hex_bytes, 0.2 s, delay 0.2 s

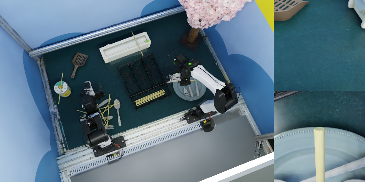R 276 1271 466, -2 100 5, -9 -5 100, 4. L -284 1292 434, -11 39 91, 98 -9 16, 93. Camera 1364, 0 95 30, 100 0 0

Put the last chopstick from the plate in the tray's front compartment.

7FD7F98098077FC800FFF800800800800800800000
